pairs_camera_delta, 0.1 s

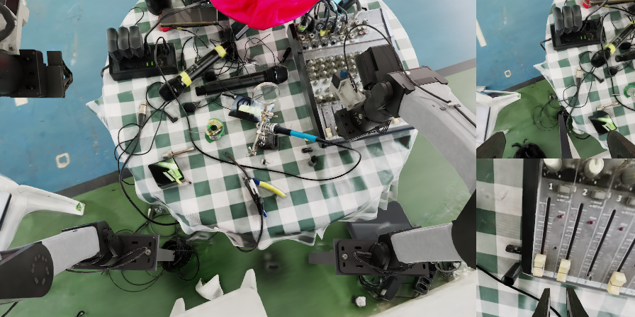R 245 -65 772, -15 21 97, 92 -33 21, 16. L -330 -136 554, 0 -18 98, 100 0 0, 92. Camera 803, 0 -29 -96

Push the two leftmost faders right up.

R: position x=-6 y=+19 z=+0 rotation rx=-2.1 ry=-2.8 rz=-1.8 grip=+1 | L: position x=+0 y=+0 z=+0
